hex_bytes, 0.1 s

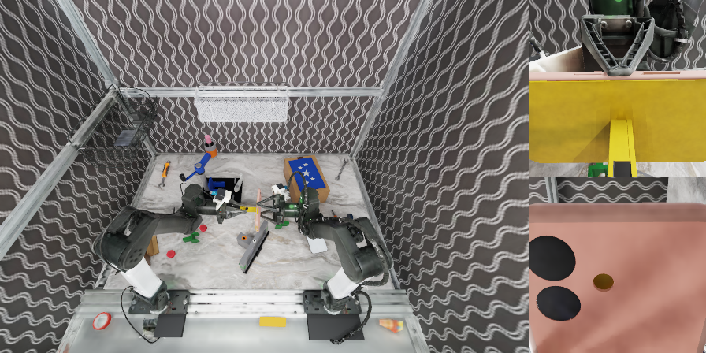R -12 689 381, -100 4 3, 4 100 -1, 75. L -75 693 384, 100 4 -5, -5 0 -100, 14. Camera 883, 0 79 62, 100 -1 0

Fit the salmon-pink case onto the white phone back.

7F88017DC8008008004BA8097FF7FE800800800FFF
